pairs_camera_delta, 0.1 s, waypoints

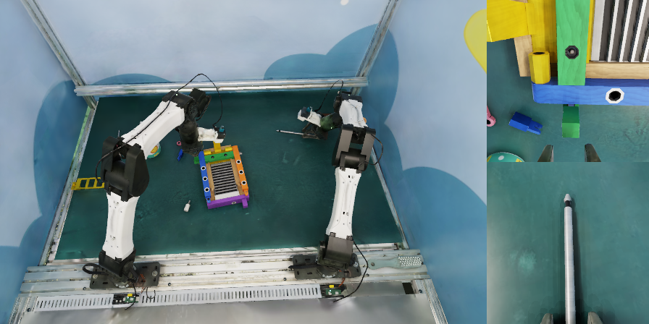R 250 -118 1179, -67 27 69, 20 -83 52, 23. L -169 -38 1012, 2 51 86, 22 84 -50, 21. Camera 946, 0 -54 -84

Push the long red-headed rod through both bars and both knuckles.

R: position x=-7 y=+0 z=+1 rotation rx=+0.2 ry=+0.0 rz=-0.1 grip=+1 | L: position x=+1 y=+0 z=+0 rotation rx=-0.1 ry=-0.3 rz=+0.1 grip=-1
